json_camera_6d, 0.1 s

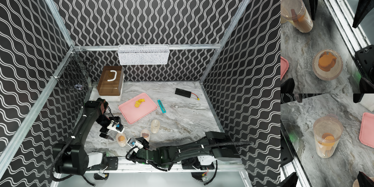R -46 323 720, -66 -4 75, 56 -69 45, 88. L -147 240 725, 49 70 52, -42 71 -56, 93. Camera 893, -1 -63 -78
{"right": {"position": [-0.046, 0.323, 0.720], "rotation": [-0.499, -0.721, -0.481, 0.562, -0.692, 0.453], "gripper": 0.088}, "left": {"position": [-0.147, 0.240, 0.725], "rotation": [0.762, -0.055, -0.645, -0.423, 0.711, -0.561], "gripper": 0.093}}

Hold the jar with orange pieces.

{"right": {"position": [-0.061, 0.316, 0.720], "rotation": [-0.314, -0.799, -0.513, 0.706, -0.558, 0.436], "gripper": 0.088}, "left": {"position": [-0.147, 0.240, 0.725], "rotation": [0.762, -0.056, -0.645, -0.423, 0.711, -0.562], "gripper": 0.093}}
